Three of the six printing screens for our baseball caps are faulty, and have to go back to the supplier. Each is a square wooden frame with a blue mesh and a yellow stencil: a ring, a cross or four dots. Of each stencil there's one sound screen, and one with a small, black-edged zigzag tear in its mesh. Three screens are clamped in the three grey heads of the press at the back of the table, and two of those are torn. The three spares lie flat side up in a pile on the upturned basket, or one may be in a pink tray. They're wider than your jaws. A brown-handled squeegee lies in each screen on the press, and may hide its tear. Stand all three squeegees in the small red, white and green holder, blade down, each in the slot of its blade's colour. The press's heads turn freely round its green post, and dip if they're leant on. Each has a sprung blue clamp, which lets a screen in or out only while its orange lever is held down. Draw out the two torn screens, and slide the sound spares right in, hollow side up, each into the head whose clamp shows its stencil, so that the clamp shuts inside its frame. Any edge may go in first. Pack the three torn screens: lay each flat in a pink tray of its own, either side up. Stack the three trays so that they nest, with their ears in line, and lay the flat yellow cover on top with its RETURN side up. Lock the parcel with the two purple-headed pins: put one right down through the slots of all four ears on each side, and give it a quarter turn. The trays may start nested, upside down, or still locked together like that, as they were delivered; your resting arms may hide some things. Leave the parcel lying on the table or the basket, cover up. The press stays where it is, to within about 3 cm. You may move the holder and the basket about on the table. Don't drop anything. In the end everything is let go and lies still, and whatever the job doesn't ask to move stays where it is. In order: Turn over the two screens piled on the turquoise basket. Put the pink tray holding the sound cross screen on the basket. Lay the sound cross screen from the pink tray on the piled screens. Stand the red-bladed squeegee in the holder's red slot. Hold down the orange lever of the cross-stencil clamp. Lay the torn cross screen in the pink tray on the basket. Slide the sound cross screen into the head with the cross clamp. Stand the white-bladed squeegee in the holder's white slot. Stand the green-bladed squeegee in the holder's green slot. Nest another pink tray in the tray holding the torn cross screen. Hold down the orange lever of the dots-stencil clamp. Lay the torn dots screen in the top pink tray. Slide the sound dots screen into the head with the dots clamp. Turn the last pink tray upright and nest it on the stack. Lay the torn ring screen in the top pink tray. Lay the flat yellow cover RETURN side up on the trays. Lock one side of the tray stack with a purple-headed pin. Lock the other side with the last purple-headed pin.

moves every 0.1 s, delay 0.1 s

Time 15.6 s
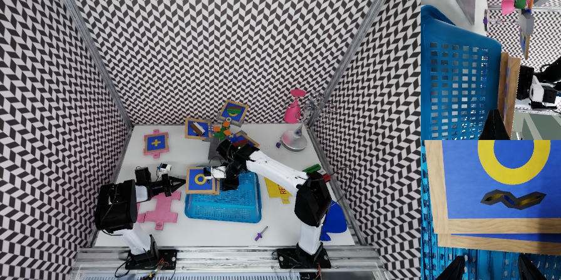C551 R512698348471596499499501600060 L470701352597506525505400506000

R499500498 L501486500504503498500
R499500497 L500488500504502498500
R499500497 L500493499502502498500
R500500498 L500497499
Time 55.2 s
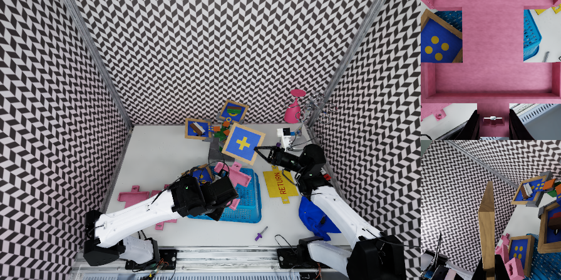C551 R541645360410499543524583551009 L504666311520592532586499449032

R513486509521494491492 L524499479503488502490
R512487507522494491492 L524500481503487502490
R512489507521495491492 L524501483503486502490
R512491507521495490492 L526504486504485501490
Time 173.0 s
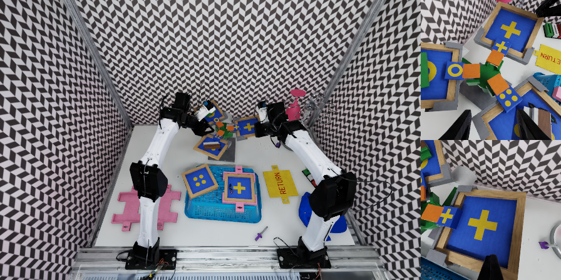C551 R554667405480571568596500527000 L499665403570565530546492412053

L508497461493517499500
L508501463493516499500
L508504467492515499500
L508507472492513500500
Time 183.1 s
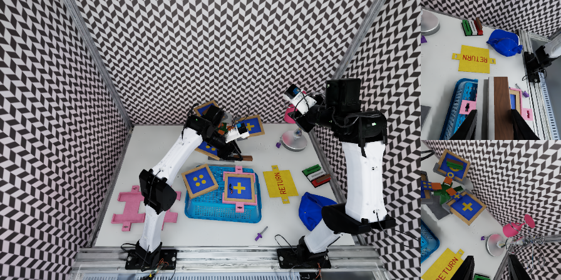C551 R572611373479555581564446554039 L532659356578560481500469405039

R505491465505489491500 L526473474503502493490
R507493461505489490500 L530473470503503493490
R503494469504491493500 L525473476504502493490
R501498468506490492500 L525476474503502493490
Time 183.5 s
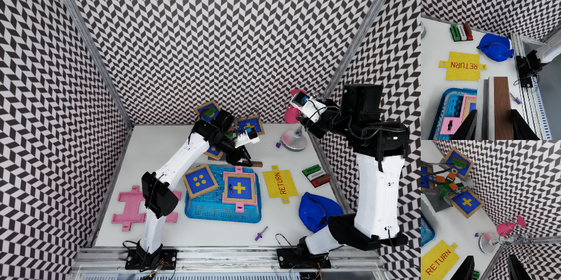C551 R574606364477551583555437555039 L541657348578557476495467406039

R501505466506489491500 L526478473503502492490
R502507466506489490500 L527478473503502492490
R499504462511488489500 L525478476504502492490
R496507460514486488500 L520478481505501492490
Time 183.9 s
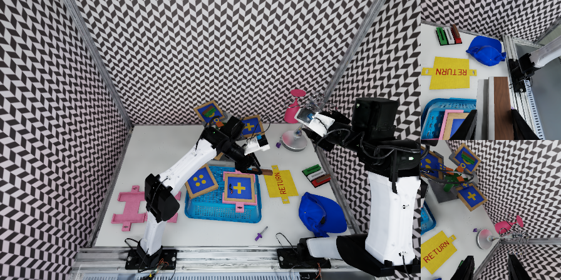C551 R576609354475550583544430556039 L548659341578555472491465407039

R495512466512487490500 L513478488505499492490
R493513469513488490500 L508476493505499493490
R490516472513488490500 L504474497506498493490
R488525471511488490500 L503474498507499494490
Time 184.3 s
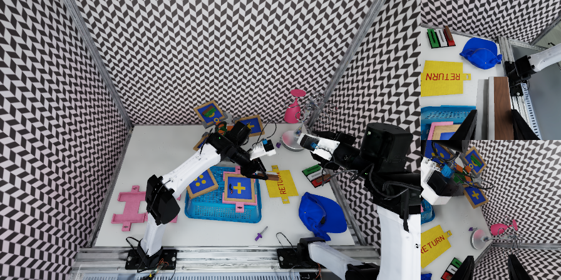C551 R575616342472545585531420552039 L551660338579554471491463407039

R487526471512489490500 L502474497507499494490
R487526473513490491500 L502475496506499494490
R489528475513492491500 L502475496506499494490
R495518487509497493500 L501478497506499495490
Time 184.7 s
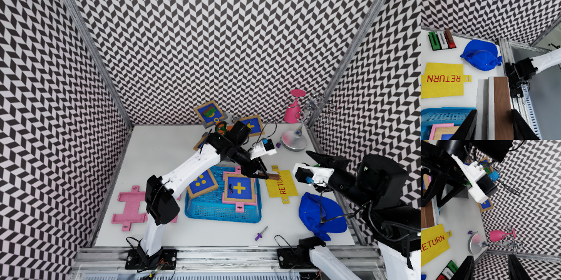C551 R570625330462538585516413546039 L551657338581552472490466407039

R497520490509499494500 L500486499504499497490
R497523490510500494500 L500496502
R495534484510499493500 L501504504
R502522489508503496500 L501505503
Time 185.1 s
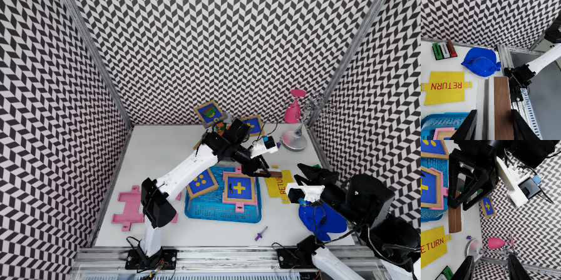C551 R564635324455535582503409541039 L551652337582550474489469405039

R507517498508508498500 L501504503
R510516505507511499500 L501504502
R504521502506508499500 L501504501
R504518502506507499500 L501503501
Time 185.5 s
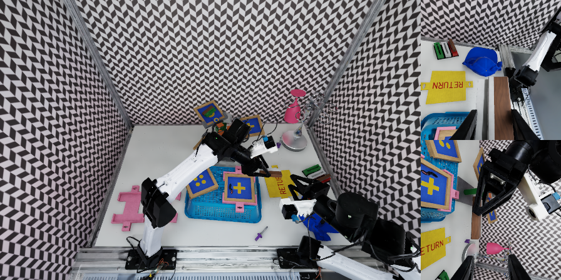C551 R562642321455533583498407535039 L551652337582551475490470405039

R506513502505507501500 L501503501
R508508503504507502500 L501503501
R507505506503507503500 L501503501
R504504508502505503500 L501503501
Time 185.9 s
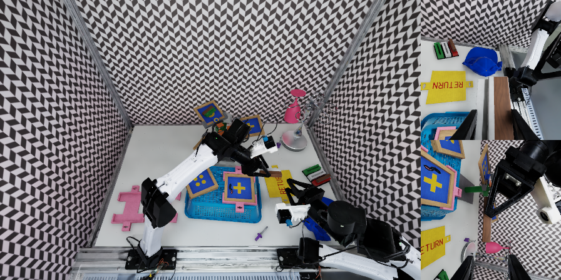C551 R562645322458530585497405532039 L551652338582551475490470405039

R501505509502504503500 L501503501
R499505508
R495505506
R494505505
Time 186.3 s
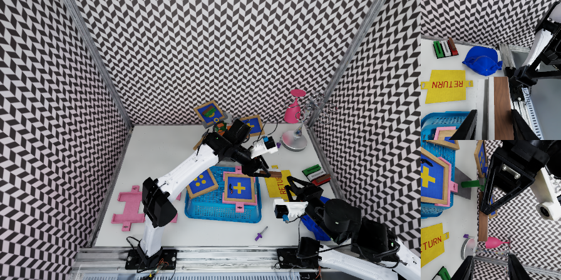C551 R563647325463529588499405531039 L551654338582551475490469405039

R495503502501497501500
R495503500501497501500
R496502499
R498503499
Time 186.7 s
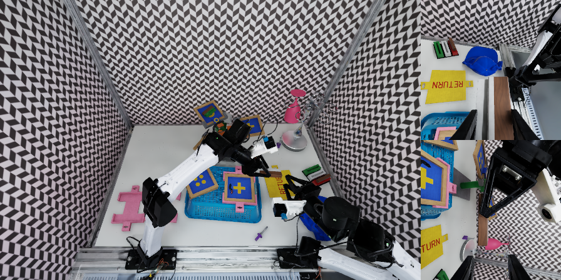C551 R562646326461528588500405530039 L552653338582551475490469405039

R499504499
R499504499
R499503499
hold
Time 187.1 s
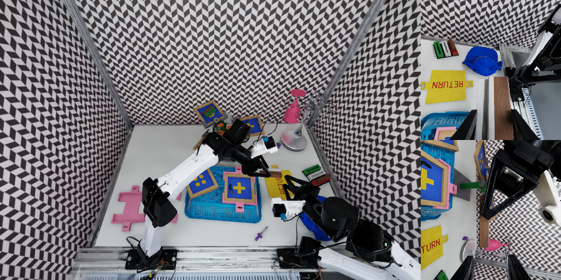C551 R562647326461528588499405530039 L552653338582551475490469405039

hold
hold
hold
hold
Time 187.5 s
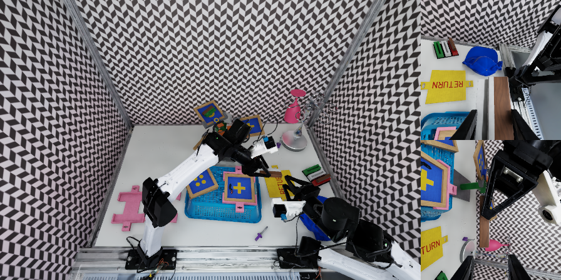C551 R562647326461528588500405530039 L552653338582551475490469405039

R497507505500500501500
R494512509501500502500
R494511509
R492504510
R492497510502499503500
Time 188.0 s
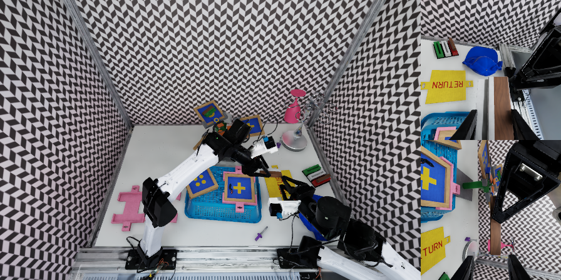C551 R560652328461528588500405530039 L552653338582551475490469405039

R493499512
R491502511
R492502508
R493502508
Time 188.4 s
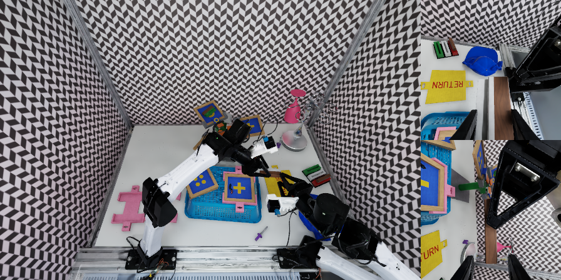C551 R559652331461526588502404529039 L552653338582551475490469405039

R494502508
R495503510
R494504509
R495503507
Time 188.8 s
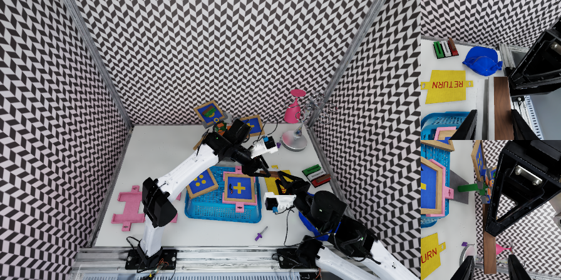C551 R558652333461525588502404529039 L552653338582551475490469405039

R496502504
R497501502
R498502502
R499502502
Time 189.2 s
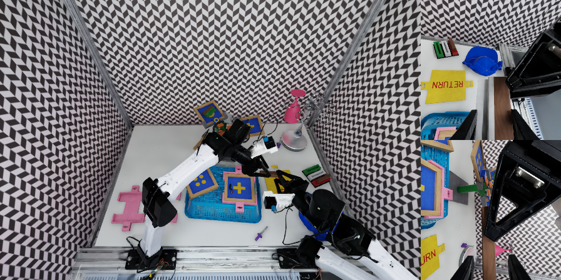C551 R557652333460525588503404528039 L552653338582551475490469405039

R499502502
R499502502499500499461
R499502502499500500461
R500500501500500500483
R500500501500500500487
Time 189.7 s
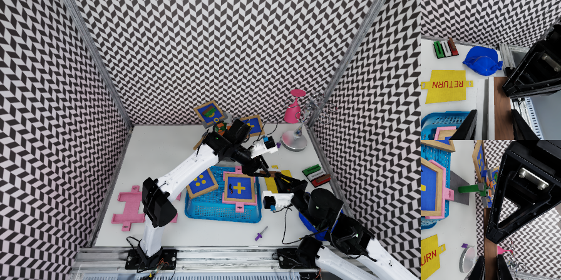C551 R557652334460526588502404529013 L551653338582551475490469405039

R500500501500500500487
R500500500500500500487
hold
hold
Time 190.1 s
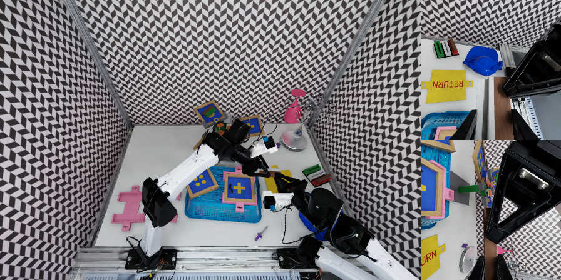C551 R557652334460526588502404529013 L551653338582551475490469405039

hold
hold
L500499499500500500522
L500499499500500500522
L500499499500500500520
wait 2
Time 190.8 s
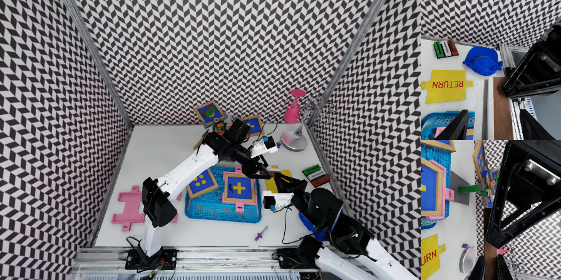C551 R557652334460526588502404529013 L551653338582551475490469405060

hold
L493496503
L487493506
R504502502500503503490 L479488508
R507504504499506505490 L472486511
R513508507499512509490 L471487510
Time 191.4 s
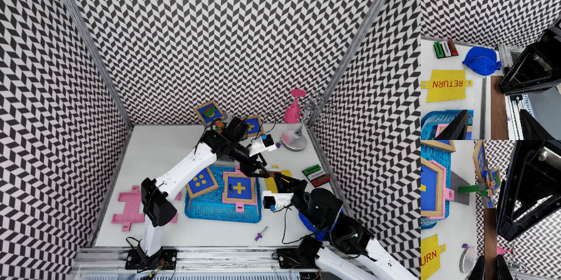C551 R557654334460527588502405530013 L548650339582551475490469406060

R520508509499517513490 L473488507
R526509512500521517490 L482493501
R529507513500523519490 L489497498
R530507514501525520490 L493500498
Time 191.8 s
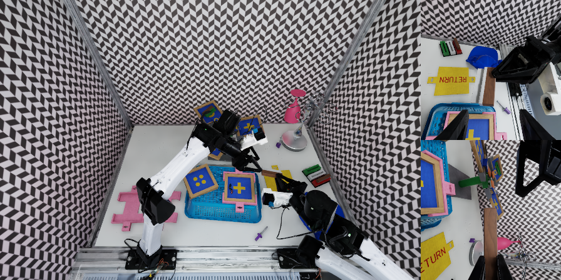C551 R561659336469526591514406532013 L542647341582551475491469405060

R530505513501525520490 L495500500
R530506513501525520490 L495499500
R532506513501526521490 L496499501
R531508513501526521490 L496499501
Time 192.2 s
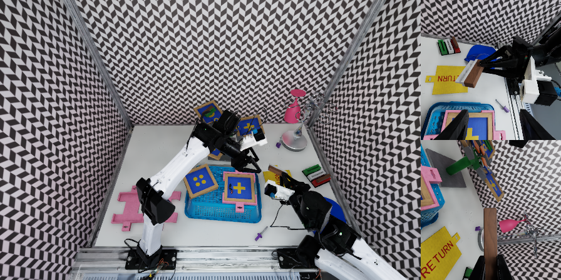C551 R569663341489524596538412527013 L542647341582551474490468406060

R529510513501525520490 L497498501
R529511513500525520490 L498498500
R529511513501525520490 L499498499
R529511512501525520490 L499498499
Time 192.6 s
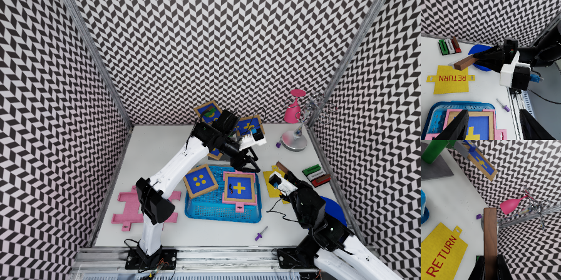C551 R577668345507526596557420518013 L541647341582551474490469406060

R529512511501525520490
R529512510501525520490 L499498499
R529511510502525520490
R528511510502525519490
